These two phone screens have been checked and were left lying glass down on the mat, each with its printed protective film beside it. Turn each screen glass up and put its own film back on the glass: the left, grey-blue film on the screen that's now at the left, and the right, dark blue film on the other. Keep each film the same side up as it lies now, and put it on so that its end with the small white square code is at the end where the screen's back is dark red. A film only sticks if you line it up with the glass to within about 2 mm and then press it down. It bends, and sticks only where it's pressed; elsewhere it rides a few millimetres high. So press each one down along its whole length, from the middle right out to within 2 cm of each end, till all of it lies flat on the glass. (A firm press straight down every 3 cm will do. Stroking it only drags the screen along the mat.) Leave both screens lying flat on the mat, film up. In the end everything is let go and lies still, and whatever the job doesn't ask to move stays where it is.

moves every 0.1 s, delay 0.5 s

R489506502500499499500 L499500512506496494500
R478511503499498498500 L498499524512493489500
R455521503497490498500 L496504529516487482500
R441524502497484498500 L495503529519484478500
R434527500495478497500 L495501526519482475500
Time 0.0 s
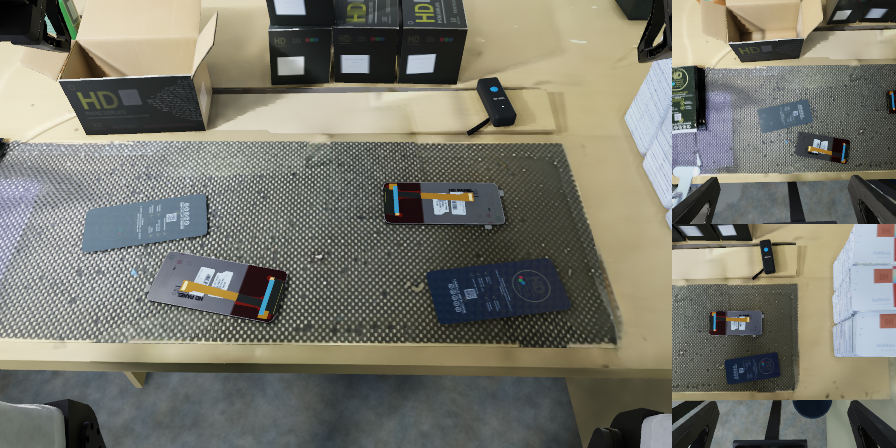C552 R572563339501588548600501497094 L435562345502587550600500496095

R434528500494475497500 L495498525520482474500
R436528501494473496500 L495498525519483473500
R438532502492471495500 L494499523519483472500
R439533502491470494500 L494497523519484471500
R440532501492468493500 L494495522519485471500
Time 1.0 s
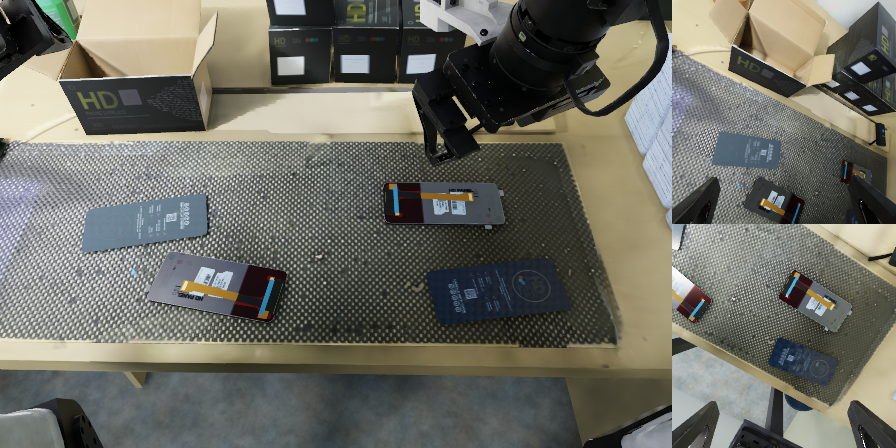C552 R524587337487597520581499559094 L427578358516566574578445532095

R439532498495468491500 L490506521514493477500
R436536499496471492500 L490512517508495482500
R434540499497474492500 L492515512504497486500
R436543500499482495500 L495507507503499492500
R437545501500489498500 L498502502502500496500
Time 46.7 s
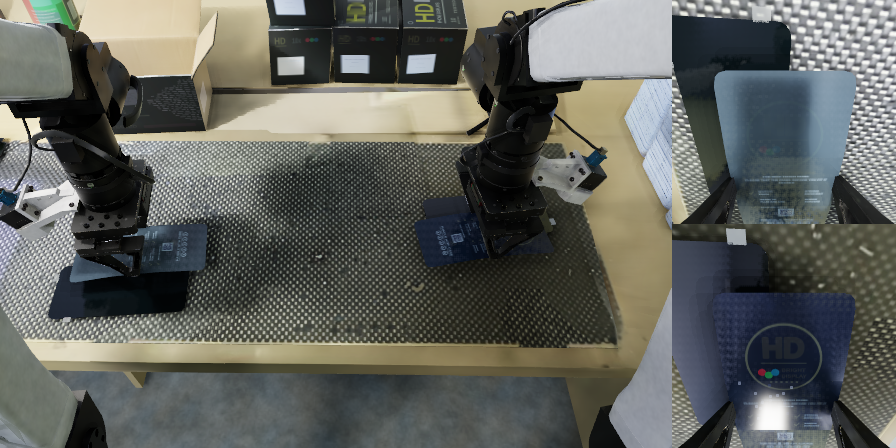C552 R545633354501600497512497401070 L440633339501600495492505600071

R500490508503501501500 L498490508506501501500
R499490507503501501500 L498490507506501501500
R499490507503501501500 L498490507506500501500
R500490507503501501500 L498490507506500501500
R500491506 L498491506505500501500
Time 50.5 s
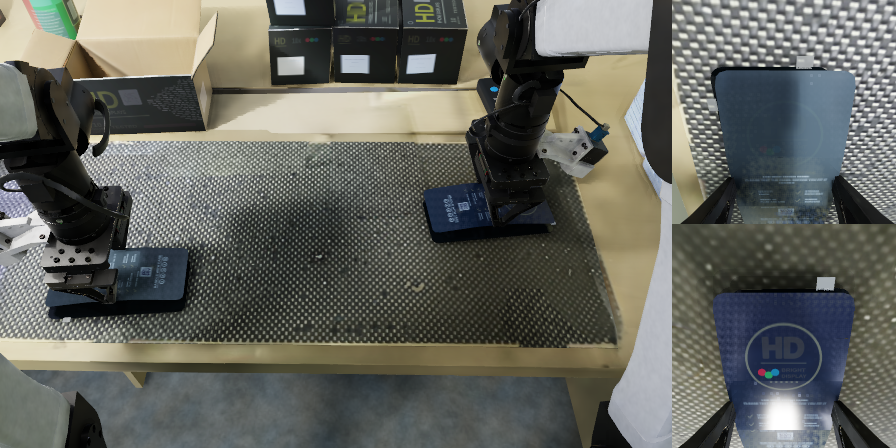C552 R550634362500600501508501400070 L434634336499600502494498600071

R500505499
R500503499
hold
hold
hold
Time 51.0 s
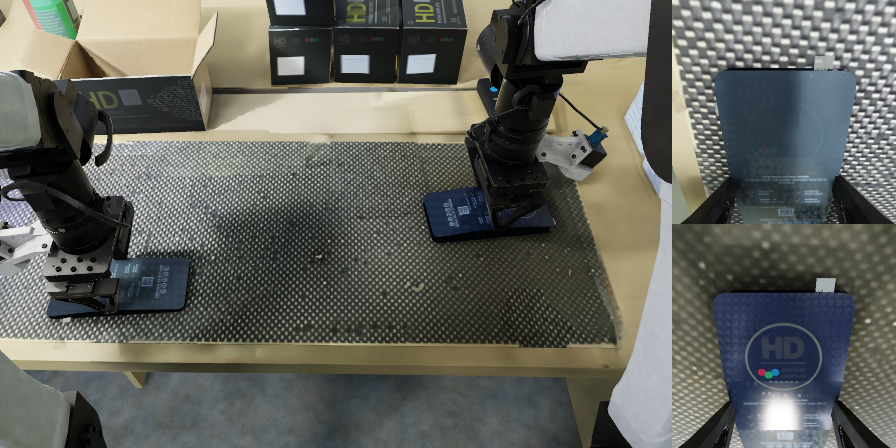C552 R550635362500600500510500401070 L434636334500600499494501600071

hold
R500500500500501500510 L501500500500500500511
R500500500500501500510 L501500500500500499511
R500500500500501500507 L501500500500500500507
L501500499
L500500499
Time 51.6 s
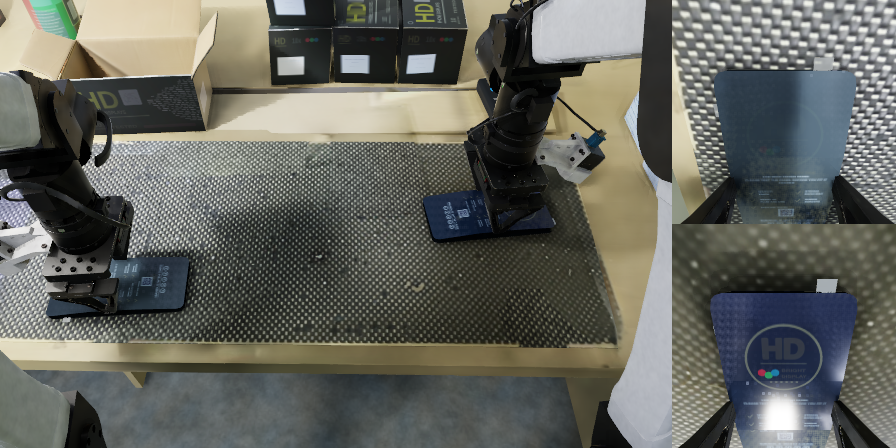C552 R550636361500600499511499401070 L434636334500600499494501600071

hold
R500496500 L500495501
R500491500 L500490501
R500491500 L500490501
R500491500 L500490501
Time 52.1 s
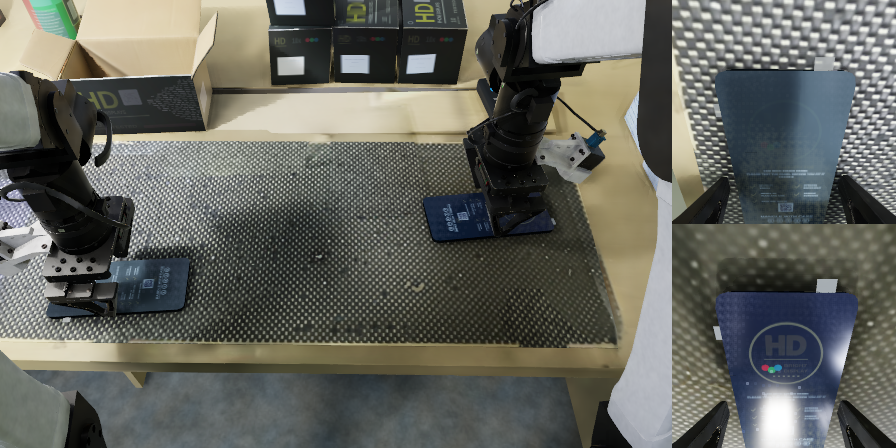C552 R550636361500600499511499401080 L434636334500600499494501600081

R500491502 L500491503
R500491503 L500491503
R500491503 L500491504
R500491503 L500491504
R500492503 L500492504
R500494502 L500494503
R500495502 L500497501
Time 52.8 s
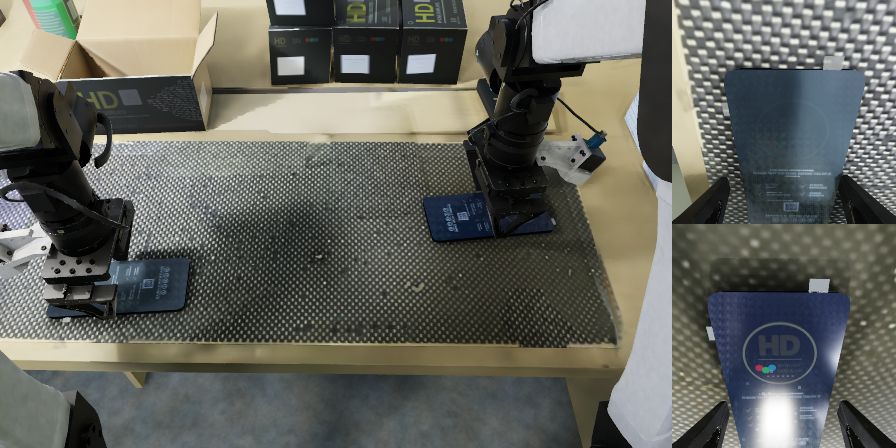C552 R550636360500600498511498401080 L434636333500600497494503600081

R500495501
R500495502
R500496502
R500498501
hold
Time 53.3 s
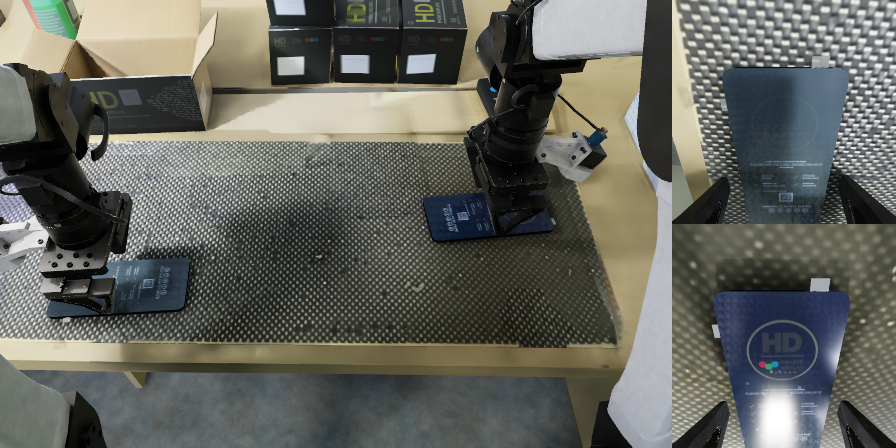C552 R550635361500600498510498401080 L434634334500600499494501600081

hold
hold
R500501500500500500460 L500500500500500500460
R500501500500500500460 L500500501500500500460
R500501500500500500460 L500500501500500500460
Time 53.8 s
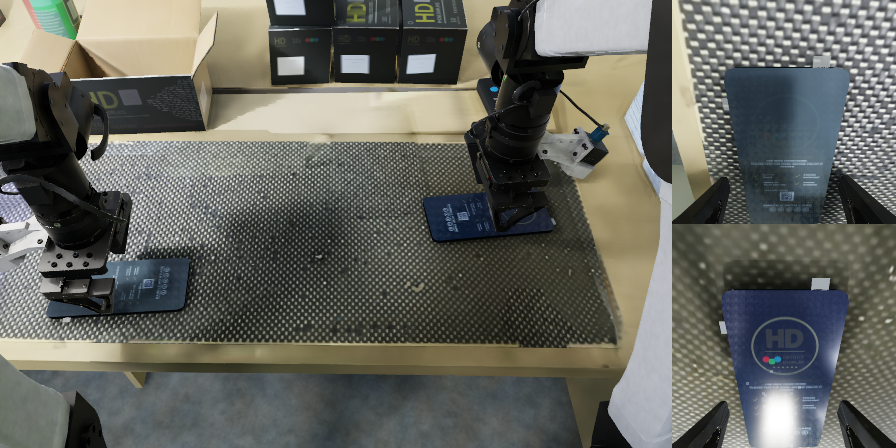C552 R550634361500600499510499401080 L434634334500600499494501600081

R500501500500500500460 L500500500500500500460
R500501500500500500468 L500501499500500500468
R500501500500500500491 L500501499500500500491
hold
hold
hold
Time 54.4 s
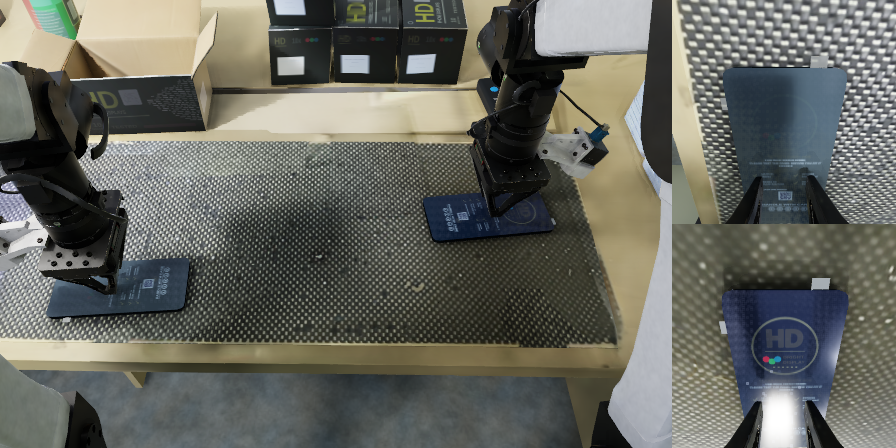C552 R550634361500600499510499401008 L434634335500600499494501600010

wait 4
R500501499 L501502500
R499502499 L502502500
R499518499 L501518500
R499534498 L501534500
R499533498 L501532500
R499527500 L500522503
R499502501 L500500502
R499484499 L501483502
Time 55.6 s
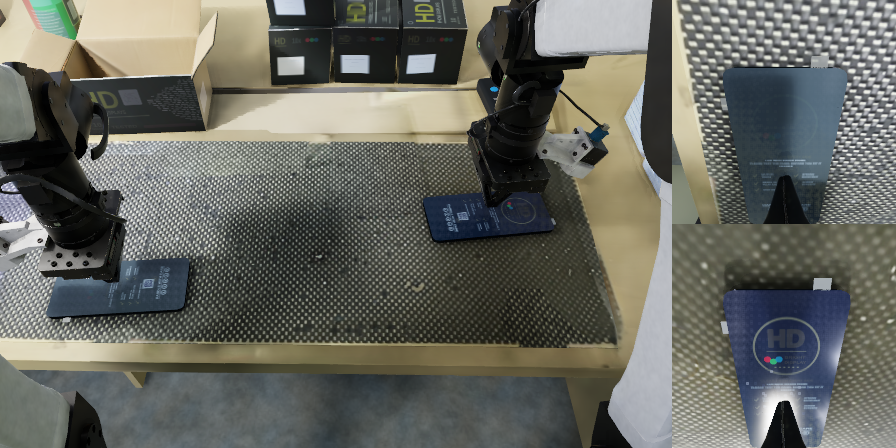C552 R550635362500600500510500400000 L434634335500600500494500600000

R489484498 L510484503
R479487498 L520486504
R475493495 L525493501
R473496494 L523497499
R482512497 L513514499498497500500
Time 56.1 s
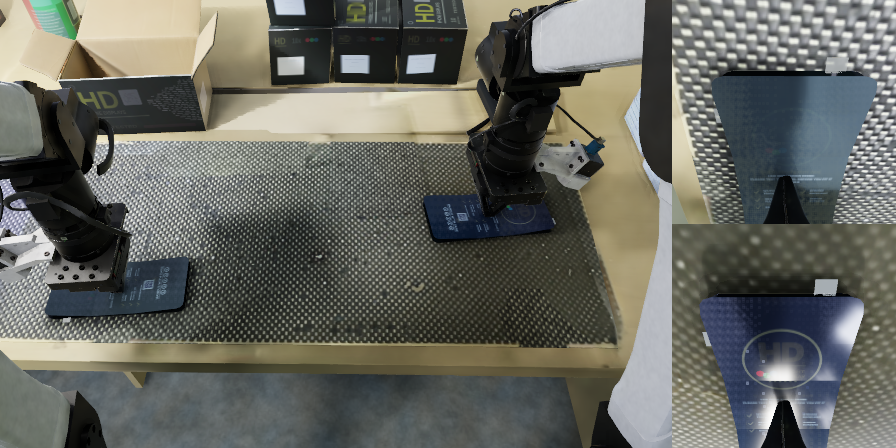C552 R550638361500600500510500400000 L434638334500600499494501600000

R491528499 L506530500499497500500
R496529500 L501530500
R498528498 L500522500
R497502498 L500500499
R498484497497499499500 L500483499
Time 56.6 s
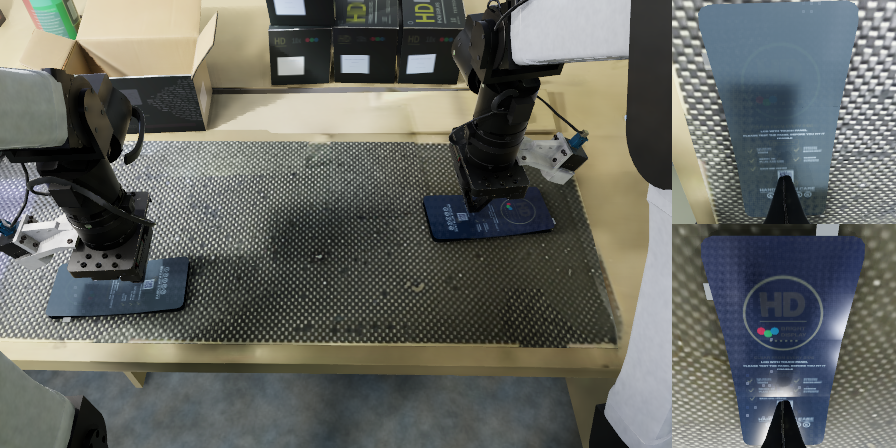C552 R543635360500600500510500400000 L442635335500600500497500600000

R487484496497499499500 L510484500
R477487496 L520486502
R472493494 L525493501
R473496493 L523497499498498500500
R484513496 L513514500498497500500
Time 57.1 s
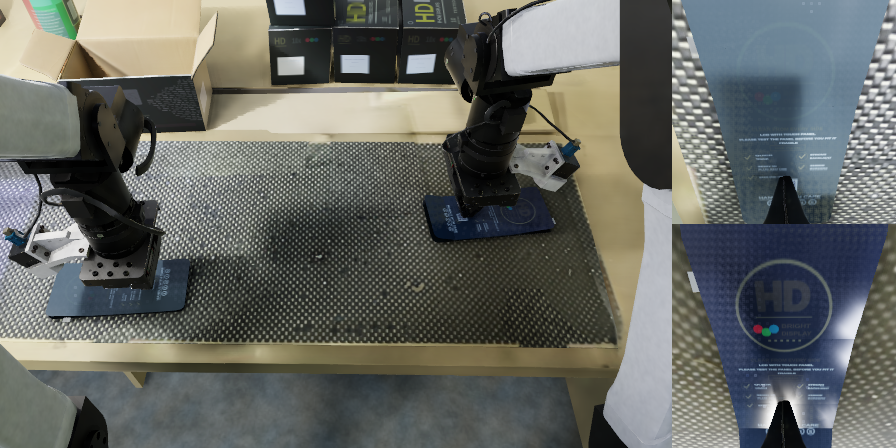C552 R543638361500600501509501400000 L443638334500600500496500600000

R492531498 L506530501498496500500
R497533498 L501530501498497500500
R498531496497500499500 L500523500
R498502498 L500500499
R498483496497499499500 L500483499
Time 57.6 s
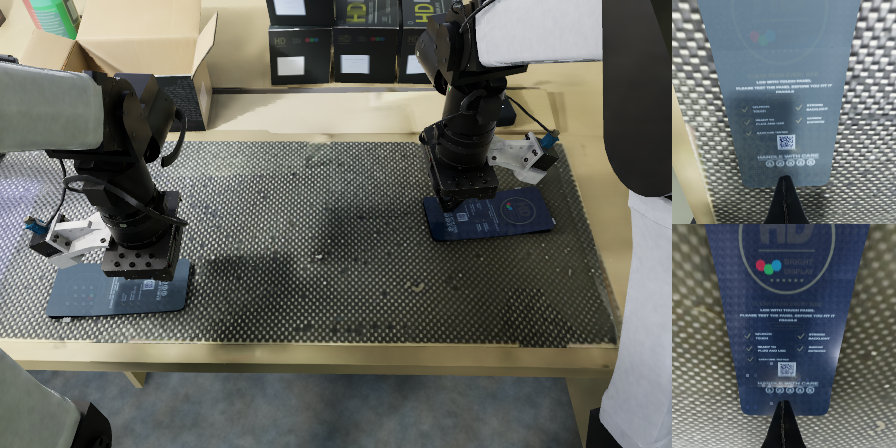C552 R534635360499600501510501400000 L451636335500600501497499600000

R518484499497499499500 L481484499
R537486501 L461486499
R554492502 L445493496
R563496502 L442497493498502500500
R550499499498495499500 L453498495498505500500
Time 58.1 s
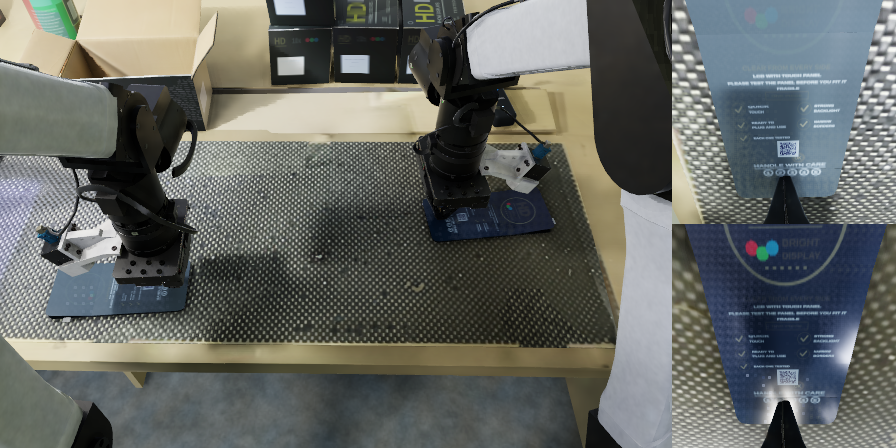C552 R534638360500600500509500400000 L451638335500600500496500600000

R536500497498493500500 L463498497499507500500
R518500495498493500500 L480498500499507499500
R506500495498493500500 L491500501499506499500
R500515495498495500500 L498516501498505499500
R499530495498496500500 L500531501498503499500
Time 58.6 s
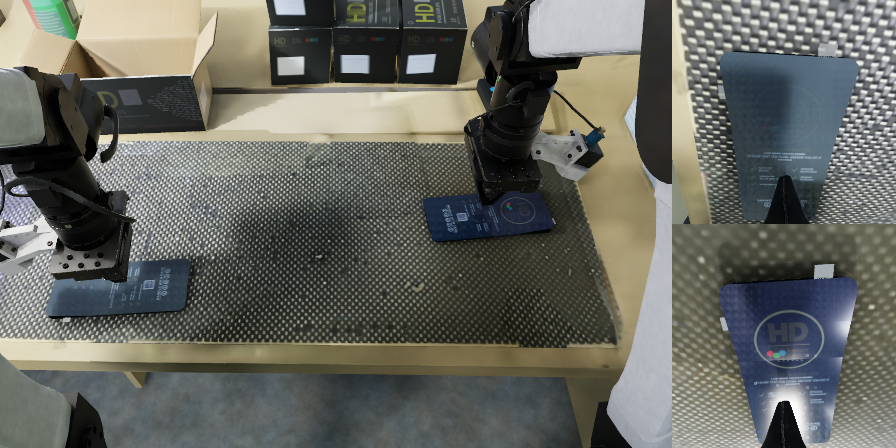C552 R554635363500600501503501400000 L432635334500600500489500599000

R499531496498497500500 L500532500
R499527499498497500500 L500524500
R499520501498497500500 L500516500
R499520499497497500500 L500516500
R499502498497497500500 L500500500
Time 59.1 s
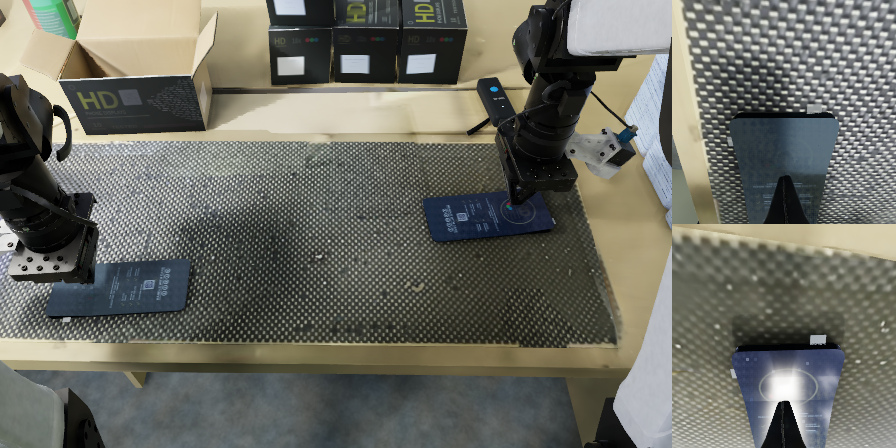C552 R559637362500600500507500400000 L427637334500600500494500600000

R499484498497497500500 L500483500
R508484499497497500500 L490484500
R518487501498497500500 L480485501
R523494499498497500500 L475492499
R524497498498497500500 L477497497
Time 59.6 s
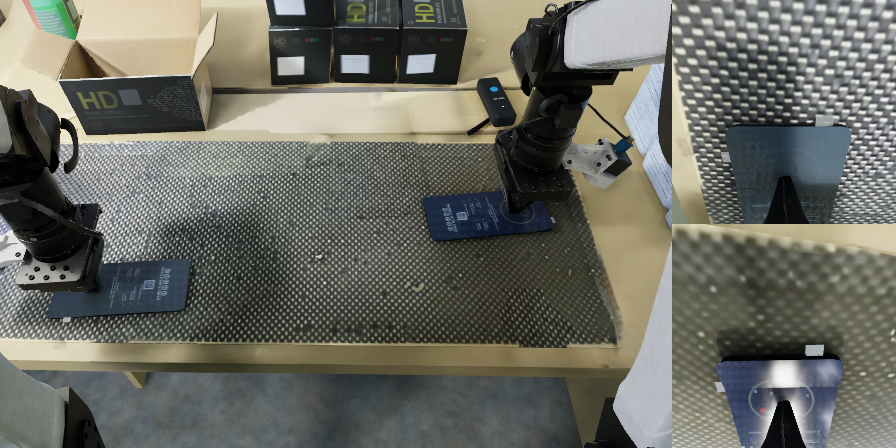C552 R559638362500600501507501400000 L427638334500600500494500600000

R514512500498497500500 L487514499498503499500
R505527501499496500500 L494531500498503499500
R500530501499496500500 L498532501498502499500
R499531498497496500500 L499525500
R499522499497497500500 L499516501
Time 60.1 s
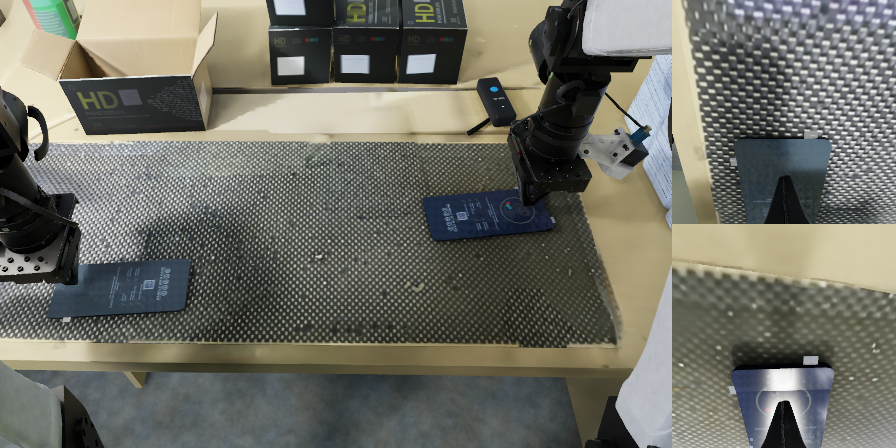C552 R565635362500600500506500400000 L420634334500600501493499600000

R499520498497497500500 L499516501
R499502498497497500500 L499499500
R499484498497497500500 L499483501
R491474497497497500500 L507473501
R482466497498497500500 L515465503
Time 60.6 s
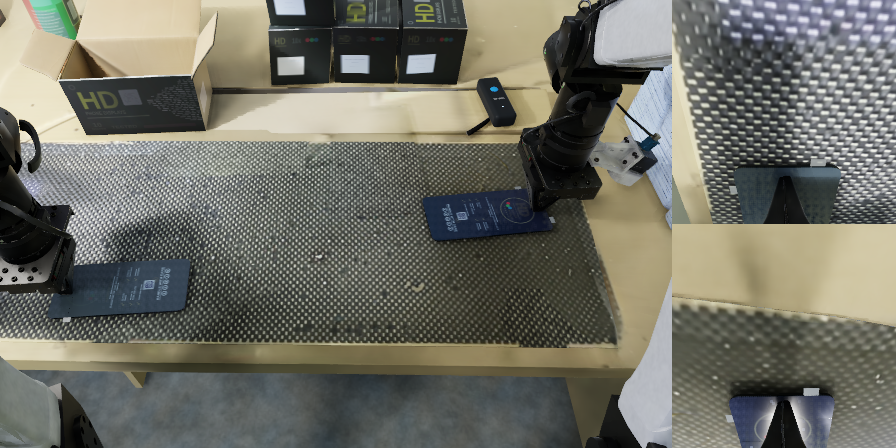C552 R567638363500600501507501400000 L419638333500600499494501600000

R468467494 L529467501
R457471492 L541474499
R452478491 L545481497497498499500
R452483491 L545485497497496499500
R461487492498502500500 L536488499498495499500
R469489494499503500500 L528490500498494499500
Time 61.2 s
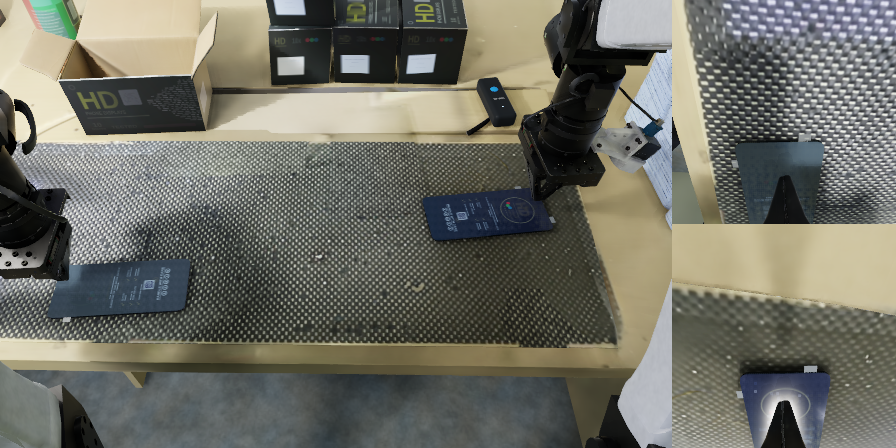C552 R563631363500600501509501400000 L422630335499600502497498600000

R483491496499503500500 L515493501499494500500
R491493498 L507494501499495500500
R496494499 L502495500499496500500
R496495499 L501495501
R496495499 L501496501
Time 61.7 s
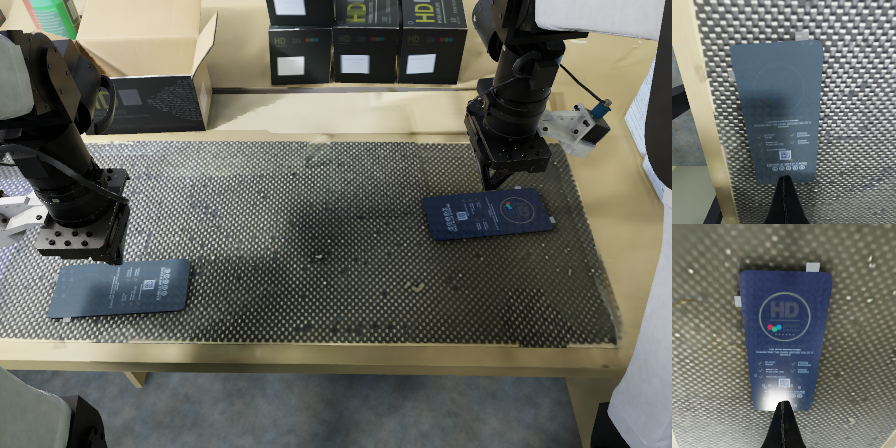C552 R546626361500600499512499401000 L440625335500600500500500600000

R496495500 L501496502
R497496500 L500497502
R497497499
R499499499
hold
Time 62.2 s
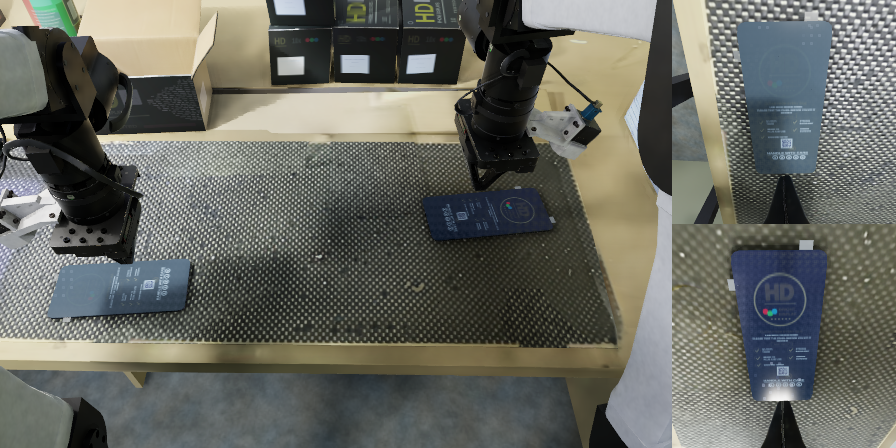C552 R544625361500600499509499400000 L441624335500600499495501600000

hold
hold
hold
R505483488496499499540 L497485486495502499540
R510467476491498499540 L495468472489503499540
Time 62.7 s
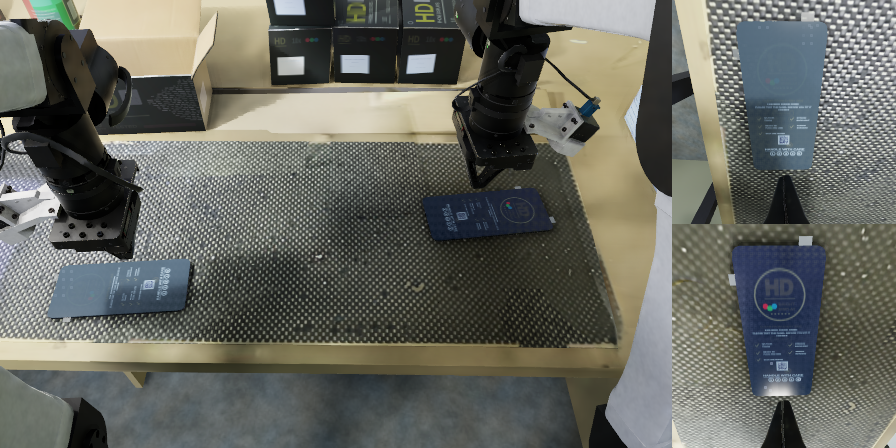C552 R544624360500600498510498400000 L441623335500600499495501600000

R519450474493498499540 L486451472491504499540
R526442476495498500540 L478441475495504498540
R529451485499499500540 L474449485501501499540
R527464494502501500529 L476461494505500500529
R517484495500500500513 L487480495503501500513
R509497496498499499505 L495492496501502500505
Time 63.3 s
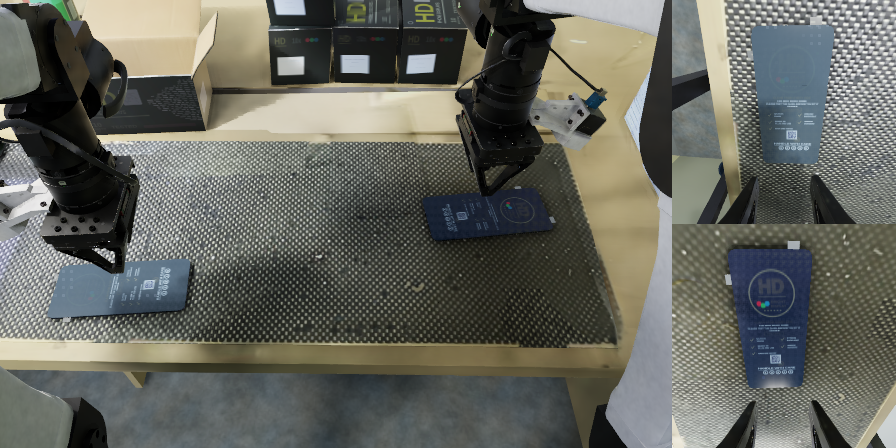C552 R544616358500600496511496401046 L440616333500600494496506600046

R505503497498498499500 L499497496
R504503499 L500498497
R504503500 L500498498
R504503500 L499498499
R504503500 L499498499
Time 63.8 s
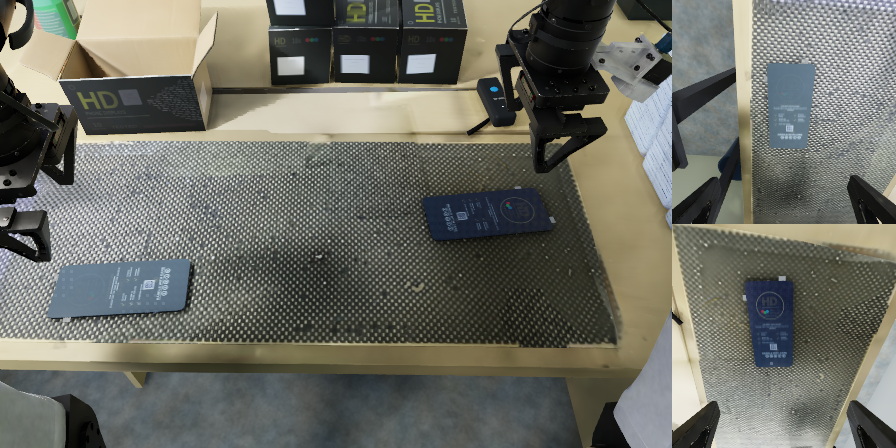C552 R552600356499600500508500400093 L432602331500600499494501600094

R504503500
R503503500
R502503500
R501503500
R501503500
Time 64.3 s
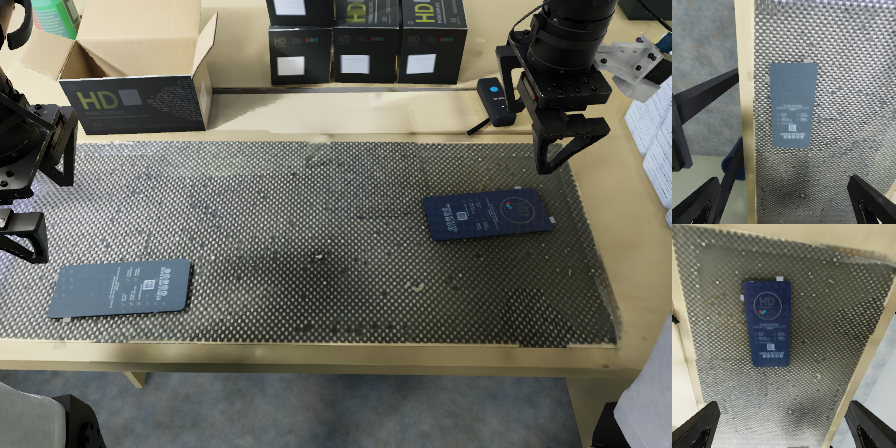C552 R552600356499600500510500400093 L432601331500600499495501600094

R501503500
R501503500
R501503500
R501503500
R500502500
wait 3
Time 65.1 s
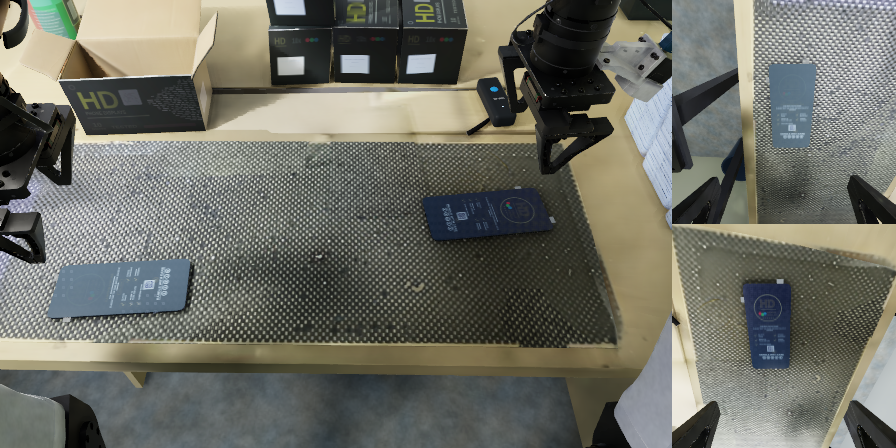C552 R553600356500600499510499401093 L431601331500600500495500600094

hold
hold
hold
hold
hold
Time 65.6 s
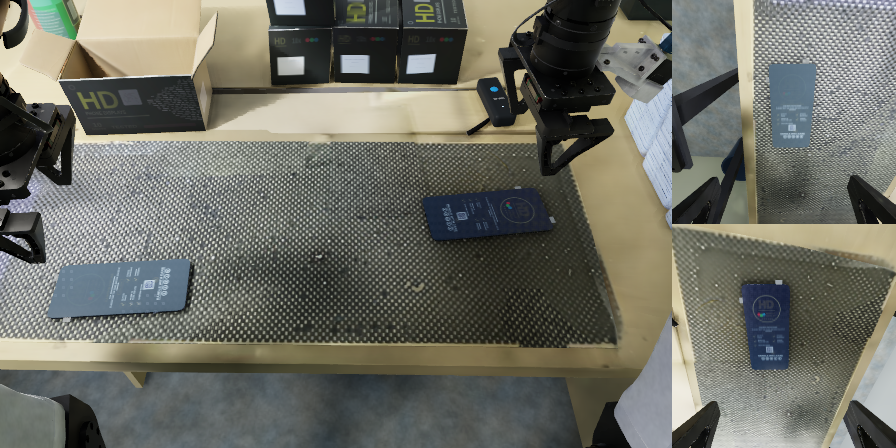C552 R553601355500600499510499401093 L431601331500600500495500600094

hold
hold
hold
hold
hold
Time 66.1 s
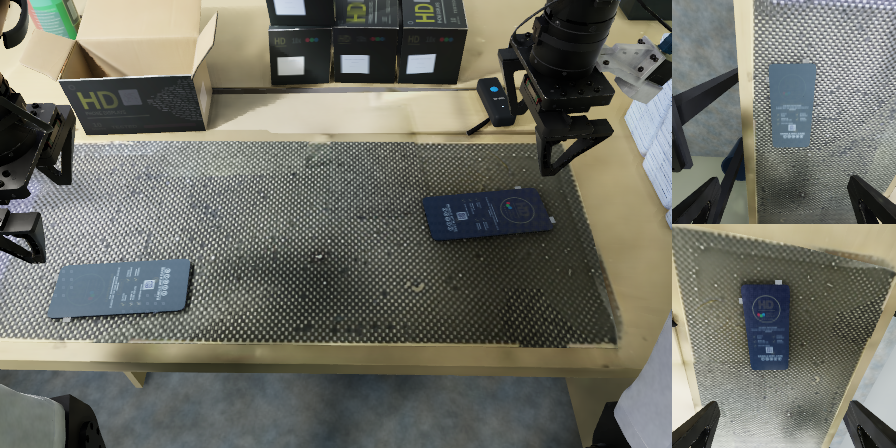C552 R553601356500600499510499401093 L431601331500600500495500600094

hold
hold
hold
hold
hold
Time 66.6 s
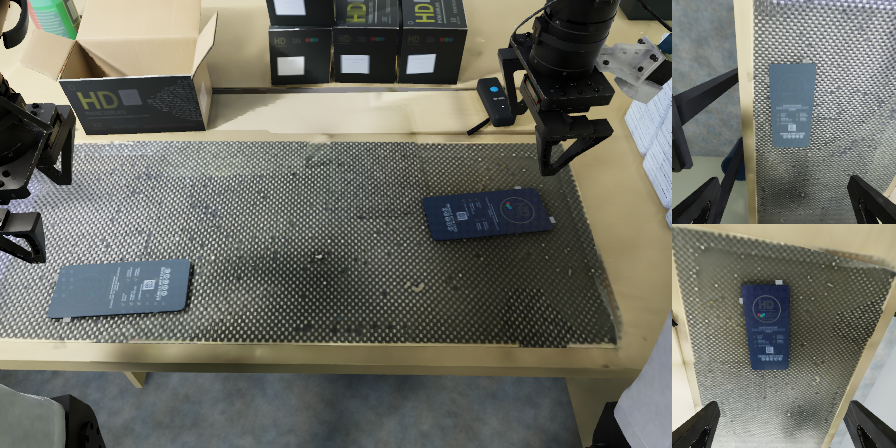C552 R553601356500600499510499401093 L431601331500600500495500600094

done
